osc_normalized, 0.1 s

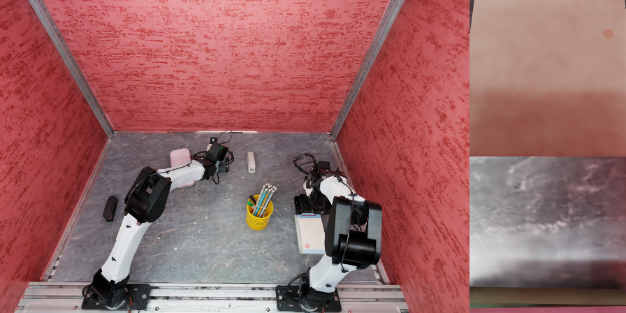R 284 -357 49, 3 -1 -100, 0 -100 1, 87. L 536 24 31, 70 0 -71, -1 -100 0, 86. Camera -114 -62 882, 63 0 -78, 1 -100 1

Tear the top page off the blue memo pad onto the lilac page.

[-0.001, 0.000, -0.003, 0.000, 0.000, 0.000, 0.01, 0.000, 0.000, 0.000, 0.000, 0.000, 0.000, -0.75]
